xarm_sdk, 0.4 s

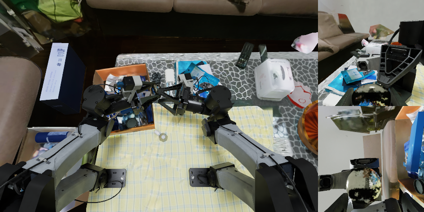R 269 -17 212, 25 97 -2, -6 -1 -100, 73. L 283 6 233, 33 -94 1, -95 -33 0, 47. Camera 51 -5 698, 36 -1 -93, -1 -100 0
right.set_servo_cartesian([268.7, -16.6, 212.2, -91.2, 3.3, -14.5])
right.set_gripper_position(670)
left.set_servo_cartesian([283.1, 5.5, 233.4, -12.0, -89.3, 121.1])
left.set_gripper_position(435)

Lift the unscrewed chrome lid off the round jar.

right.set_servo_cartesian([277.7, -10.2, 226.2, -90.4, 1.1, -15.0])
right.set_gripper_position(665)
left.set_servo_cartesian([269.5, -0.5, 217.7, 130.5, -89.1, -25.0])
left.set_gripper_position(371)
